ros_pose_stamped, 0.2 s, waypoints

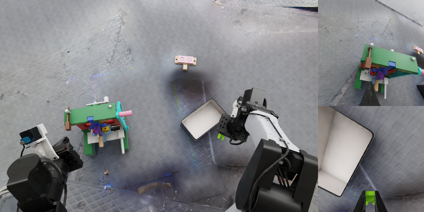R 289 -354 92, 14 6 -99, -64 -76 -14, 15. L 358 146 283, 81 -11 -58, 3 -98 22, 0. Camera 165 -64 875, 34 -10 -93, -29 -96 0
right_pose: {position: {x: 0.2895, y: -0.3535, z: 0.0916}, orientation: {x: -0.935, y: 0.346, z: -0.054, w: 0.053}}
right_gripper: {position: 0.0150}
left_pose: {position: {x: 0.3577, y: 0.1459, z: 0.2832}, orientation: {x: 0.886, y: 0.062, z: 0.449, w: 0.093}}
left_gripper: {position: 0.0000}

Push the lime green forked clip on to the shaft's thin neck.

right_pose: {position: {x: 0.3190, y: -0.3353, z: 0.1153}, orientation: {x: -0.925, y: 0.343, z: -0.152, w: 0.065}}
right_gripper: {position: 0.0000}
left_pose: {position: {x: 0.3442, y: 0.1453, z: 0.2642}, orientation: {x: 0.916, y: 0.096, z: 0.375, w: 0.101}}
